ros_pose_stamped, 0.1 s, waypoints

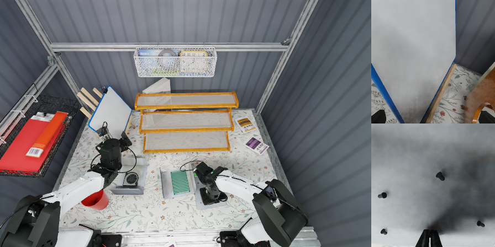R 161 -182 15, -5 -2 -100, 17 -99 1, 3. L 407 269 191, 92 29 -28, 35 -91 21, 92. Camera -79 -46 880, 63 -3 -77, -3 -100 1
right_pose: {position: {x: 0.1614, y: -0.1818, z: 0.0152}, orientation: {x: 0.996, y: 0.086, z: -0.026, w: 0.006}}
right_gripper: {position: 0.0035}
left_pose: {position: {x: 0.4073, y: 0.2693, z: 0.1906}, orientation: {x: -0.772, y: -0.208, z: -0.600, w: 0.026}}
left_gripper: {position: 0.0924}

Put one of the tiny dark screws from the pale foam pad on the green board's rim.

right_pose: {position: {x: 0.1638, y: -0.1795, z: 0.0395}, orientation: {x: 0.996, y: 0.087, z: -0.020, w: 0.012}}
right_gripper: {position: 0.0000}
left_pose: {position: {x: 0.4073, y: 0.2694, z: 0.1907}, orientation: {x: -0.772, y: -0.208, z: -0.600, w: 0.026}}
